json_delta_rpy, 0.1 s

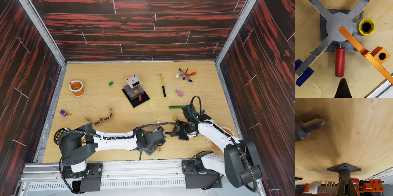R 167 -171 46, 1 51 -86, -100 2 0, 6. L 113 -43 34, 17 -21 -96, -73 -68 2, 0. Camera -108 -8 936, 50 -3 -86, -3 -100 1

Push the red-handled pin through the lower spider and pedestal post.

{"right": {"grip": 0.00}, "left": {"position": {"x": 1.3, "y": -1.2, "z": 1.2}, "rotation": {"roll": -0.1, "pitch": -0.6, "yaw": 0.0}}}
